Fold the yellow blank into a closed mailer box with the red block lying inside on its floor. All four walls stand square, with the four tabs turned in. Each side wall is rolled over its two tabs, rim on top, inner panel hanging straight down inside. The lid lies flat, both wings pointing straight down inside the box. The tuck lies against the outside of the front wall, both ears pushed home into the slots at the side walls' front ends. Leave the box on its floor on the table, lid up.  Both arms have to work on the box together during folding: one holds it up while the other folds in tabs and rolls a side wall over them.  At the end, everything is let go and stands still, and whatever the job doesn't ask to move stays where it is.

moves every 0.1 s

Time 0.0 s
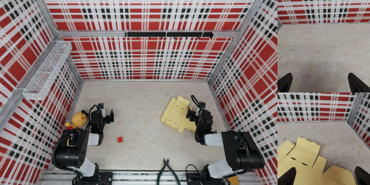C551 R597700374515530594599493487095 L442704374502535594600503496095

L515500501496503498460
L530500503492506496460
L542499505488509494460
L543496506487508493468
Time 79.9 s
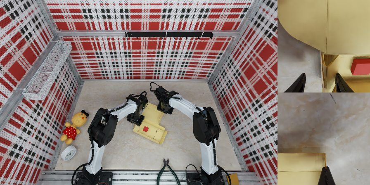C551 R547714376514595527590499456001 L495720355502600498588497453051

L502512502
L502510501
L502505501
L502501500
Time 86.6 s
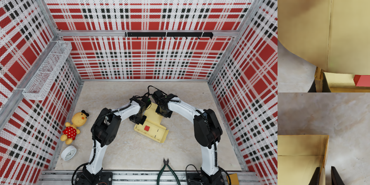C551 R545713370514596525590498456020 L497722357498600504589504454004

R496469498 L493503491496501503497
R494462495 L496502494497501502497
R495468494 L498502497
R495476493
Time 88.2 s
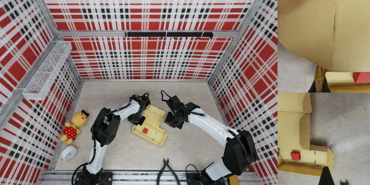C551 R546700342484597517589522459000 L495721354495600496588503453004

R473495467501503504500 L504482507504499496497
R474495469501504504500 L504482508504499496497
R476497469501504503500 L504482507504499496497
R483496479500504503500 L504484507504499496497
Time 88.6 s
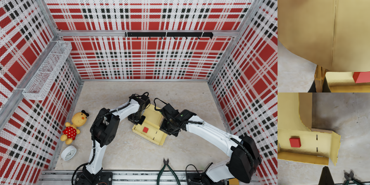C551 R538699332483597518589523460000 L495718354496600498588502453004

R486496483500504503500 L503489505503500497497
R488497485500504503500 L502496503
R488497484500503502500
R488497484500502502500 L500503500
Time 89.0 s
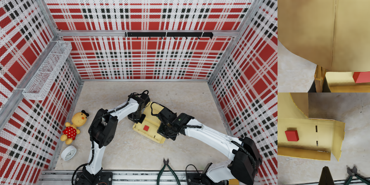C551 R535699328483597518588523459000 L496715355499600500588501453004

R490497487500503502500 L500503500
R492497489500503502500 L500503500
R493497489500502502500 L500503500
R493497489 L500503500
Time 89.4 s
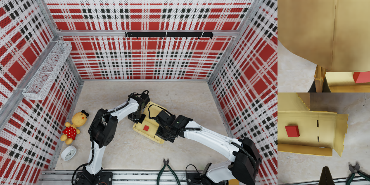C551 R533699325483597519588523458000 L496715355499600500588501453004

R493498489 L500503500
R494498491 L500502500
R496498493 L500502500
R497497495 L500502500
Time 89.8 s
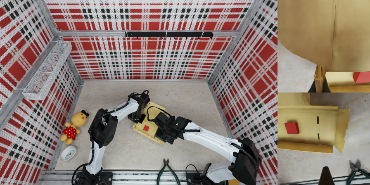C551 R532699323483597519588523458000 L496715355499600500588501453004

R498497496 L500502500
R498497496 L500502500
R498497496 L500502500
R498498496 L500502500
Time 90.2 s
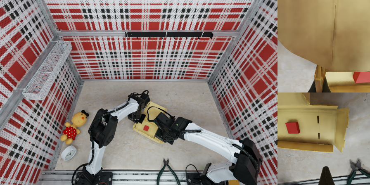C551 R532699323482597519587524457000 L496715355499600500588501453004

R498499497 L500502500
R499500498 L500502500
L500502500
L500502500
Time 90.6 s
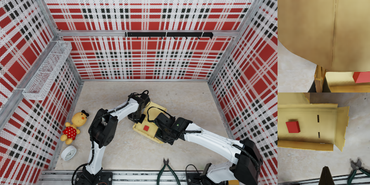C551 R531698322482596519587525457000 L496716355499600500588501453004

L500502500
hold
hold
hold
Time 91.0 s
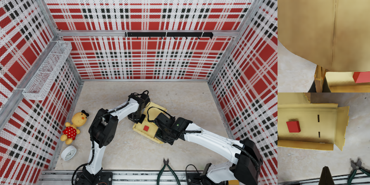C551 R531698322482596519587525457000 L496716355498600500588501453004

hold
R496512494506501501500
R493523489511502501500
R491531486516503500500
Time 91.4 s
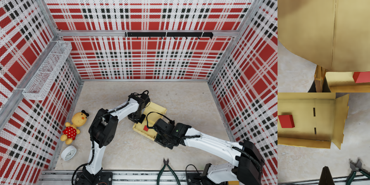C551 R531704317483596521588525460000 L496716355499600500588501453004

R487529492520506502500
R487515504517507504500
R490502512513507505500
R490507520509507505500
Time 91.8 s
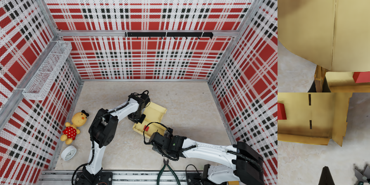C551 R528711313482593533587530462000 L496716355499600500588501453004

R493523519507505503500
R497530516504504500500
R502522523503503499500
R503507533504502501500
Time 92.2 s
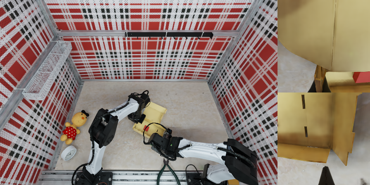C551 R528718317483592535585532459000 L496716355499600500588501453004

R504498540504501501500
R504498539
R501498538501497499500
R497495541502496500500
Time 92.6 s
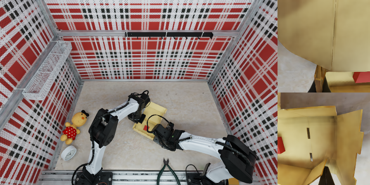C551 R532718328484592537584532456000 L496716356499600500588501453004

R491494534502496500500
R486495526502495500500
R486497516502495500500
R491498510501497500500
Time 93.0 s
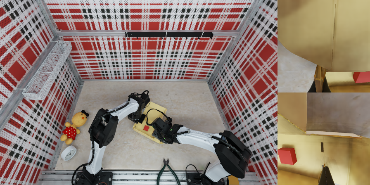C551 R530717335482591537584533458000 L496716356499600500588501453004

R503498500
R511496493
R520479496
R525461503
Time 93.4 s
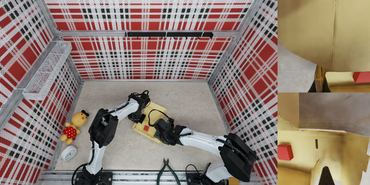C551 R533715333482591537584534458000 L496716356499600500588501453004

R527466520
R528479530501498498500
R528493535499496497500
R526499535499495497500
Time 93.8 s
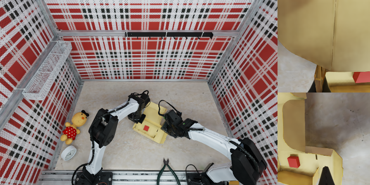C551 R544708342482591539582535455000 L496716356499600500588501453004

R514499525499494498500
R503499514500494498500
R496513508500494499500
R493527508501495499500
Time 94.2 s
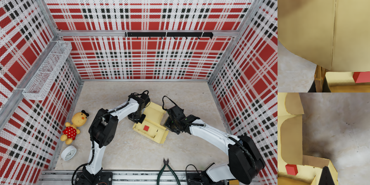C551 R547709346482591537584534457000 L496716356499600500588501453004

R494532509501497499500
R485525500
R473511494502498500500
R467503489503498501500
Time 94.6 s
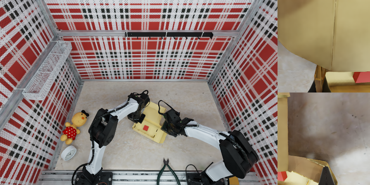C551 R542716342483592535586531460000 L495716356498600500589502454004

R468501487503501502500 L502500499
R474502491503503501500 L502500499
R478503493502504500500 L502500499
R482503500502505499500
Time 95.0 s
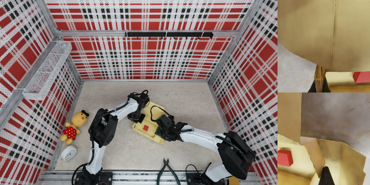C551 R533717336480592535587533462000 L495716356498600500589501454004

R483501506502504499500
R488498511503504500500
R493497511503503500500
R505496503503503500500
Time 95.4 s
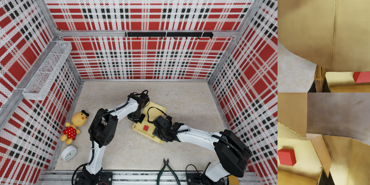C551 R530717336481592535586533461000 L495716356499600500589501454004

R514495496502502499500
R519479492502502499500
R520463491502502499500
R519468490500500502522
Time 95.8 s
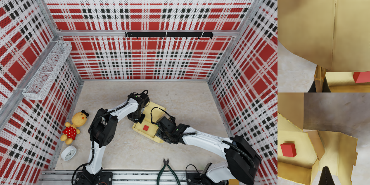C551 R534711333479591537585535461003 L495716356499600500589501454004

R520482489496498503522
R519496488493497503515
R514505489493497500500
R510506488494495500500
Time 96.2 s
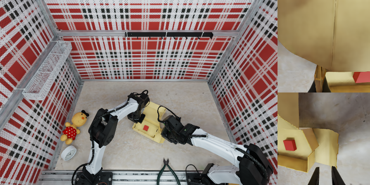C551 R539708330476591533583537459021 L495716356499600500589501454004

R508503491495495502500
R509501492496496502500
R508500493496496503500
R507500492496496502500
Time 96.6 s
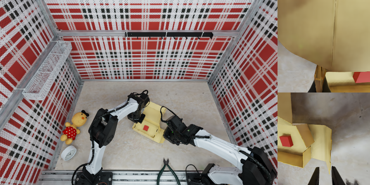C551 R541708327472592529583538459021 L495716356499600500589501454004

R508501492496496502500
R507501493497496502500
R505501496498496501500
R503501498499497500500
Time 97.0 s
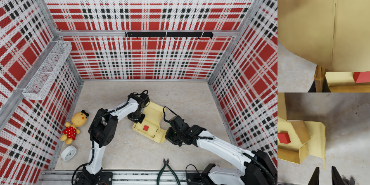C551 R543708326469592526583539460021 L495716356499600500589501454004

R501501499
R502501500
R502501500
R502501500
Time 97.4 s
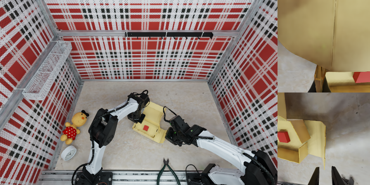C551 R543708325469592525583539461021 L495716356499600500589501454004

hold
hold
hold
hold
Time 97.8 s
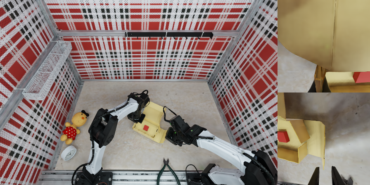C551 R543708325469592525584539461021 L495716356499600500589501454004

hold
R495500512502502497478
R489499523505505493478
R484496534508507490494
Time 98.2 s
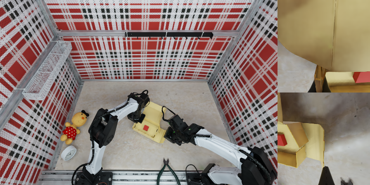C551 R543709328474593525585535460000 L495716356499600500589501454004

R480491541511508490500
R486489532510507494500
R493492522508506497500
R497509513505505499500
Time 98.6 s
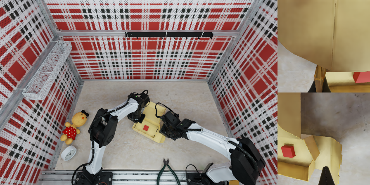C551 R539708335481593532586531460000 L495716356499600500589501454004

R495524512504504500500
R495532510503503500500
R489524511502503500500
R480508517504503501500
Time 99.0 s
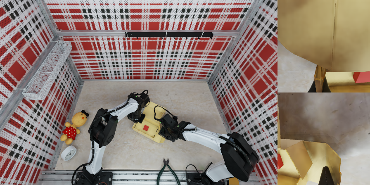C551 R539718336484594530586528459000 L495716356499600500589501454004

R473497520505503503500
R471491521505503503500
R478491517505503503500
R487494513504503502500
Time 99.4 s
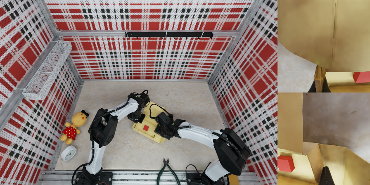C551 R533717339482593532586531459000 L495716356499600500589501454004

R497498499503503501500
R502499490503503501500
R496499482503503501500
R490496480503503501500
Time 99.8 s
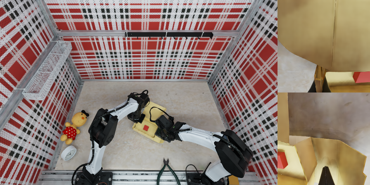C551 R533718335482593532586530459000 L495716356499600500589501454004

R482493493504503502500
R482494503503504501500
R488495509503505501500
R490495510503504501500
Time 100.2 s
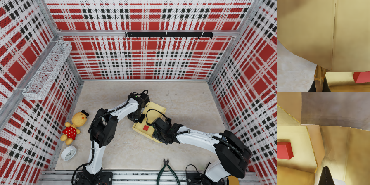C551 R529717333481593533586531460000 L495716356499600500589501454004

R505494506502504500500
R516491503502503500500
R519476499502502500500
R519461497
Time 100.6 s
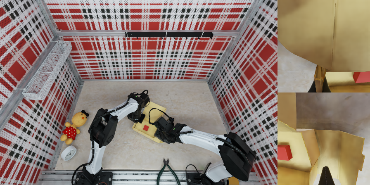C551 R533714333482592534585532458000 L495716356499600500589501454004

R517466493499499503522
R517479491496497504522
R517492491494497505515
R511500490494496503500
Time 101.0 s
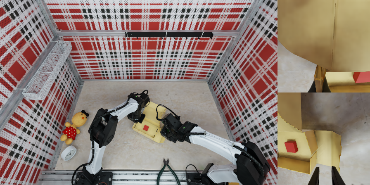C551 R539707331477592532583535457021 L495716356499600500589501454004

R507502489494496503500
R505500491496496503500
R506498493496496504500
R506497493497497504500
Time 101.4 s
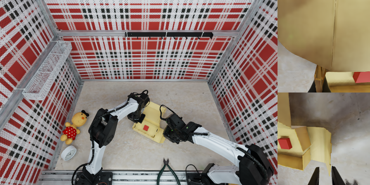C551 R542708329474593526583535458021 L495716356499600500589501454004

R505498494497497504500
R505499493497496504500
R504499494497497503500
R502498496498498503500
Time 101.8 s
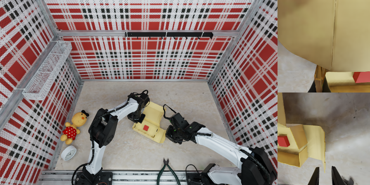C551 R544708328470593523583537458021 L495716356499600500589501454004

R499498497
R499498498
R499498499
hold
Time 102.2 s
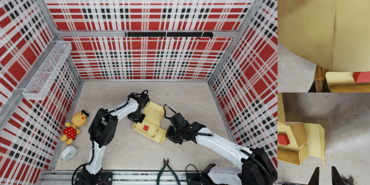C551 R544707327469593522583538459021 L495716356499600500589501454004

hold
hold
hold
hold
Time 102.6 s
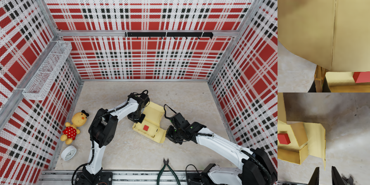C551 R544707327469592522583538459021 L495716356499600500589501454004

R493500511503501496478
R486500522506502492478
R479499533509503489494
R475496540511504488500
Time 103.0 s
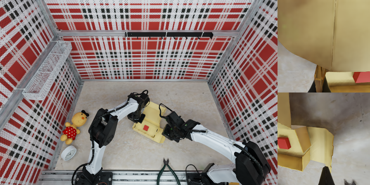C551 R540708331476594524586532461000 L495716356499600500589501454004

R483495533510505492500
R492495522508505496500
R497511514505505498500
R495527511504504499500
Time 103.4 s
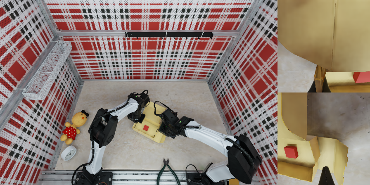C551 R538709337480593530587531461000 L495716356499600500589501454004

R495535510503503499500
R489528510502503499500
R479511515503502501500
R472500520504502502500
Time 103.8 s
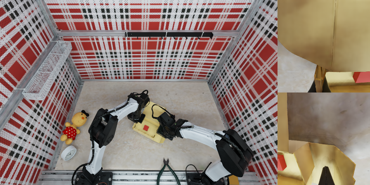C551 R536717338483594528588528460000 L495716356499600500589501454004

R469495522504503502500
R476495518504503502500
R486498511503503501500
R493500507502503500500
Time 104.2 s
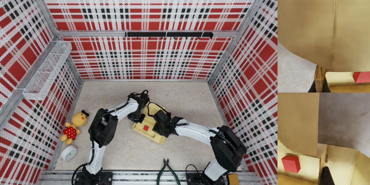C551 R531716341481594530587530461000 L495716356499600500589501454004

R494500506502503500500
R501501496502503500500
R508502486502502500500
R503502479
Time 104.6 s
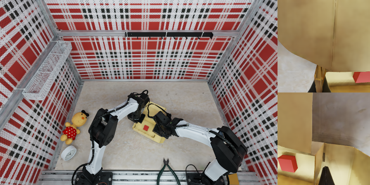C551 R532718339482594530587529460000 L495716356499600500588501453004

R496499476
R482496489503502501500
R479497501502503500500
R486498508502504500500
